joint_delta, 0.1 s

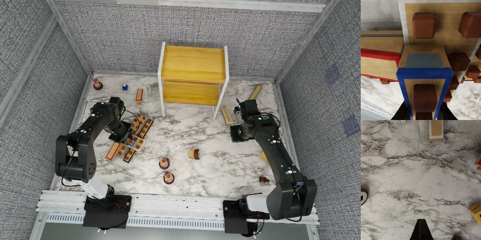R joints 10 81 70 -64 0 -1, 289 -253 159, 24 4 -97, 18 -98 0, 0. L joints -3 99 69 -66 14 -69, 275 249 77, -11 -23 -97, 92 -40 -1, 31. Camera -91 0 981, 48 0 -88, 4 -100 2

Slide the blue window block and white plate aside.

L495502499501501495469
